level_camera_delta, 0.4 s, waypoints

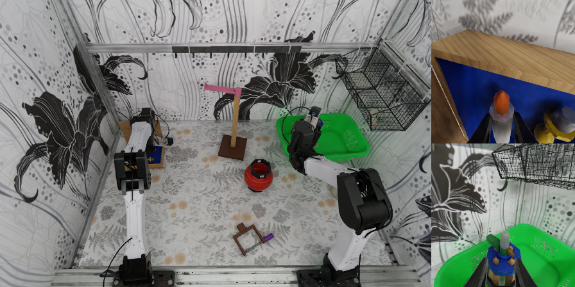R 381 674 660, 57 7 82, 82 0 -57, 32. L -327 890 683, -25 95 18, 18 23 -96, 23. Camera 919, 0 78 63, 100 0 0

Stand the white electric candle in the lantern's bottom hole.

R500500500500500500501 L531442482499504487494
